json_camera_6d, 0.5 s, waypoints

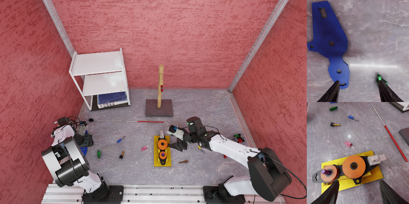R 102 217 844, -74 26 62, 26 -74 62, 68. L -393 250 877, 7 48 87, 99 -13 -1, 61. Camera 901, 1 -63 -77
{"right": {"position": [0.102, 0.217, 0.844], "rotation": [-0.620, -0.620, -0.481, 0.257, -0.740, 0.622], "gripper": 0.068}, "left": {"position": [-0.393, 0.250, 0.877], "rotation": [-0.109, -0.866, 0.488, 0.992, -0.129, -0.009], "gripper": 0.061}}

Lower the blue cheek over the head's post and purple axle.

{"right": {"position": [0.100, 0.185, 0.824], "rotation": [-0.275, -0.784, -0.556, 0.323, -0.621, 0.714], "gripper": 0.065}, "left": {"position": [-0.433, 0.262, 0.871], "rotation": [-0.226, -0.755, 0.615, 0.974, -0.165, 0.155], "gripper": 0.062}}
